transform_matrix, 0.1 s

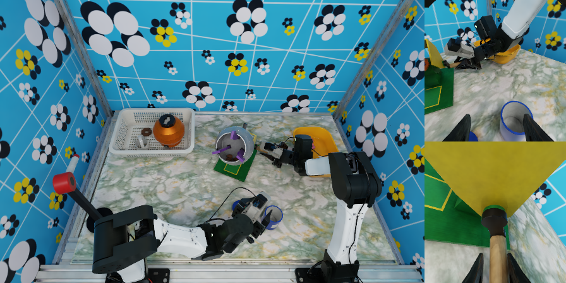R 491 -160 42, 57 71 -41, 80 -37 48, 28. L 189 -91 149, 69 -68 -25, -71 -71 -1, 62. Camera -126 86 876, 62 -2 -78, -1 -100 2
right matrix: -0.187 0.798 0.573 0.491 0.604 -0.367 0.708 -0.160 0.775 0.478 -0.413 0.042; gripper: 0.028
left matrix: 0.172 -0.705 0.688 0.189 -0.186 -0.709 -0.680 -0.091 0.967 -0.011 -0.253 0.149; gripper: 0.062

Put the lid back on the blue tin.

right matrix: -0.188 0.798 0.573 0.491 0.604 -0.367 0.708 -0.160 0.775 0.479 -0.413 0.042
left matrix: 0.302 -0.745 0.594 0.213 -0.426 -0.663 -0.615 -0.048 0.853 -0.068 -0.518 0.097; gripper: 0.045
